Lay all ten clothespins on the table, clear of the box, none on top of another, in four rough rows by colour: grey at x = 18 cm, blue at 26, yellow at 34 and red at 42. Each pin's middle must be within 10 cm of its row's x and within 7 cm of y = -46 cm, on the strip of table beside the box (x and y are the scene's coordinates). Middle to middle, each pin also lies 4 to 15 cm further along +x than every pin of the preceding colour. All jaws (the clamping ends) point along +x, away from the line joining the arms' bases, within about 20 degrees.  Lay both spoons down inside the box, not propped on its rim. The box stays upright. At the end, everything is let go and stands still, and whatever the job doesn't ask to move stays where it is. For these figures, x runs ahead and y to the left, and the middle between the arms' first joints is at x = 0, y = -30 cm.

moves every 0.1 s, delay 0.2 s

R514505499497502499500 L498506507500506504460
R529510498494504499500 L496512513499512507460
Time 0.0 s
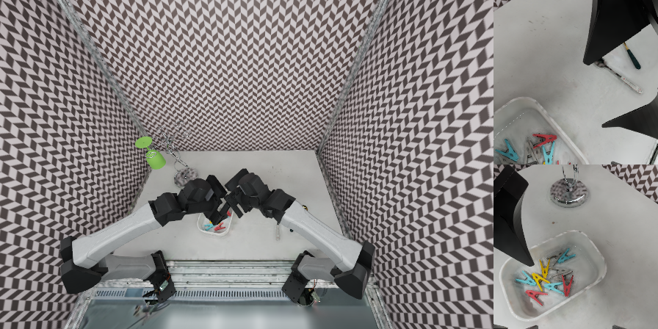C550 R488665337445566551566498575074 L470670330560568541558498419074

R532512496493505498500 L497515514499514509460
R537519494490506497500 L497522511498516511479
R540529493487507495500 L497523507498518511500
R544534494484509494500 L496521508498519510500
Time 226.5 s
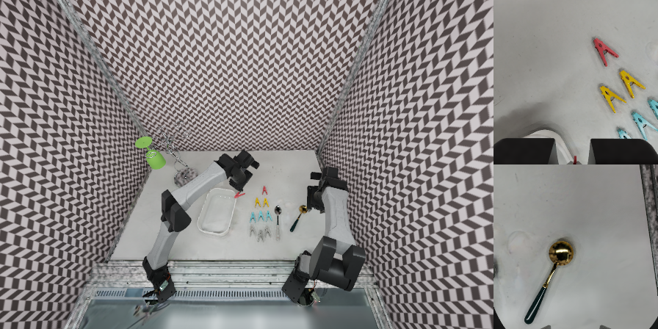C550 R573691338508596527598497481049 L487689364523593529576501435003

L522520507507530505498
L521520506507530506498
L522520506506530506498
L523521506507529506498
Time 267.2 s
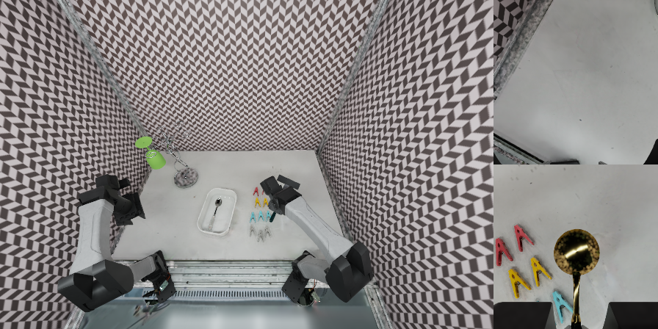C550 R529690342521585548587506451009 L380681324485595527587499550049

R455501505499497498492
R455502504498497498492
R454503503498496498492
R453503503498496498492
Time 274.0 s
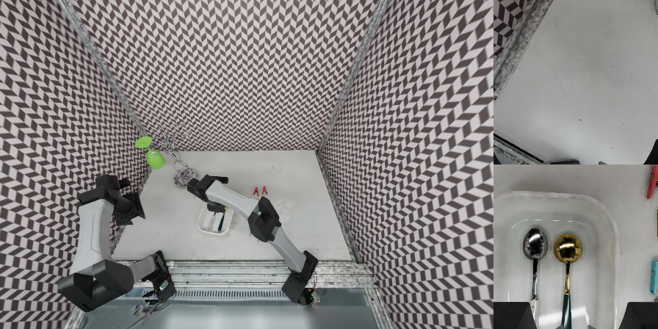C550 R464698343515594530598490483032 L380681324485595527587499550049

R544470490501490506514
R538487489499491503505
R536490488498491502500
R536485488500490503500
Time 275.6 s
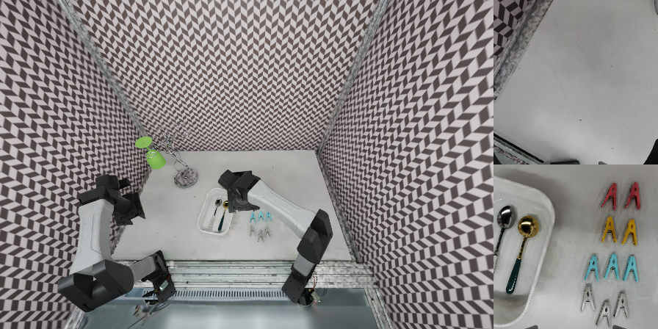C550 R493680334499595532600498509075 L380681324485595527587499550049

R509489494500498502500
R508490495
R508490496
R507490496
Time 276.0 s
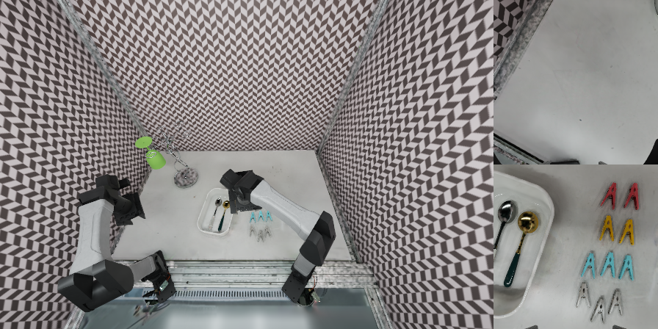C550 R495679333498595532599498513075 L380681324485595527587499550049

R507490497
R505491498
R503494498
R501498499
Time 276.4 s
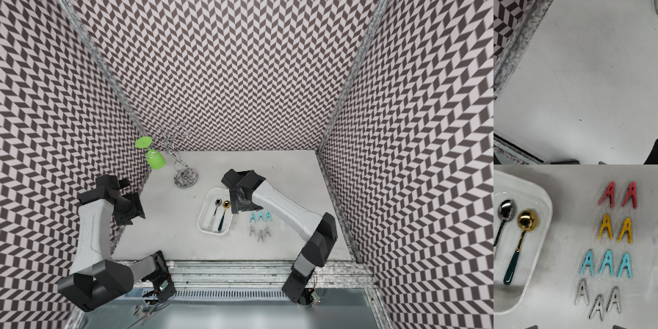C550 R496677332497595532599499513075 L380681324485595527587499550049

hold
hold
hold
hold
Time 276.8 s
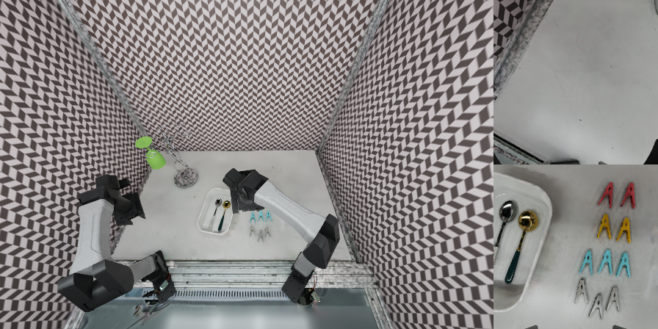C550 R497676332496595532599500513075 L380681324485595527587499550049

hold
hold
hold
hold
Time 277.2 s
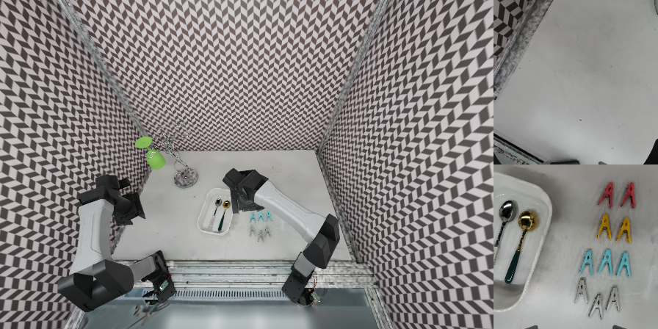C550 R497676332496595532599500513075 L380681324485595527587499550049

hold
hold
hold
hold
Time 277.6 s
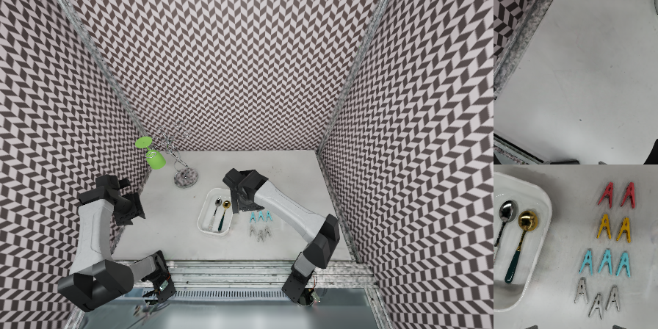C550 R497676332496595532599500513075 L380681324485595527587499550049

hold
hold
hold
hold
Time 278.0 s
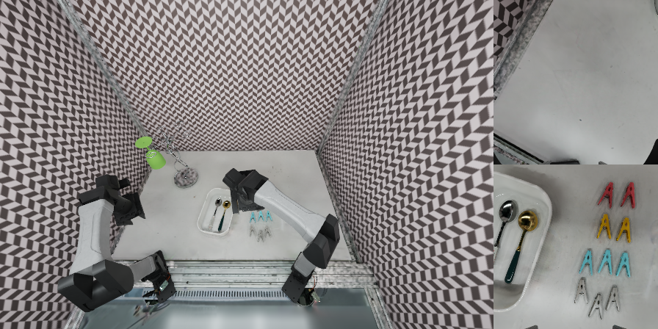C550 R497676332496595532599500513075 L380681324485595527587499550049

done
